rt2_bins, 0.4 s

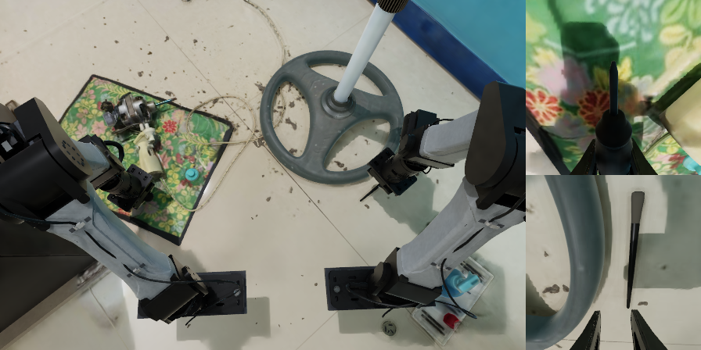R 251 -260 67, 3 4 -100, -80 -60 -5, 29. L 240 349 29, 2 -5 -100, 83 -56 5, 28. Camera 52 53 846, 27 -2 -96, -4 -100 1

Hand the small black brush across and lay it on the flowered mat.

0 128 127 127 128 129 128 171 128 128 127 129 127 128 197
